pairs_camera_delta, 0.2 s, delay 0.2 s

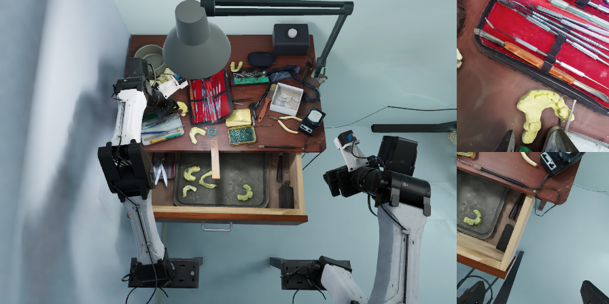R 301 54 745, -13 -8 99, 94 -32 10, 85. L -193 -169 979, 37 -1 93, 60 76 -23, 38. Camera 916, -1 -33 -94

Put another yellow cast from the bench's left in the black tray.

R: position x=+0 y=+0 z=+0 grip=+1 | L: position x=-2 y=-13 z=-2 rotation rx=+1.8 ry=+1.8 rz=+0.8 grip=-1
